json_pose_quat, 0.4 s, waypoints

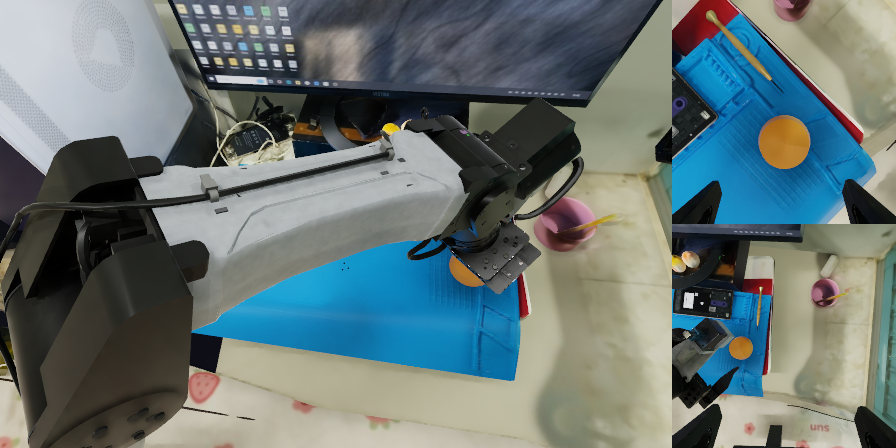R 273 -295 297, 46 0 -89, 0 -100 -1, 95. L 298 -150 91, 28 -31 -91, -75 -67 0, 86. Camera 39 -3 542, 53 7 -84, 6 -100 -4
{"right": {"position": [0.273, -0.295, 0.297], "rotation": [0.002, -0.971, 0.003, -0.238], "gripper": 0.095}, "left": {"position": [0.298, -0.150, 0.091], "rotation": [0.087, 0.891, -0.399, 0.197], "gripper": 0.086}}

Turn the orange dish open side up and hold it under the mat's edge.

{"left": {"position": [0.296, -0.156, 0.058], "rotation": [0.088, 0.887, -0.412, 0.191]}}
